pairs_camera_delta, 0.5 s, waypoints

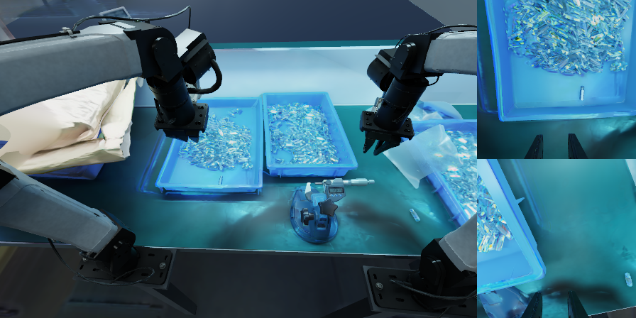R 336 -23 569, 4 66 75, 94 22 -25, 23. L -111 -51 535, 5 44 90, 100 5 -8, 23. Camera 542, -4 -65 -76

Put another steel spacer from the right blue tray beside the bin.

R: position x=-143 y=-27 z=+42 rotation rx=+0.6 ry=+28.8 rz=+31.8 grip=+1 | L: position x=+0 y=+0 z=+0 grip=+1
